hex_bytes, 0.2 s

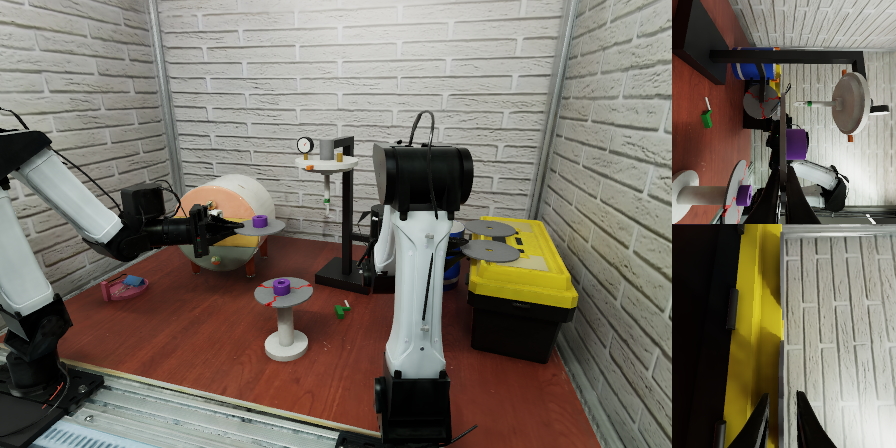R 250 280 673, 95 0 31, 0 -100 0, 20. L -212 260 735, 98 1 20, 0 -100 1, 4. Camera 462, 0 32 95, 100 0 0

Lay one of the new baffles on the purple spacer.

7F67F380F8037FF7F7D54800800800800800800FFF
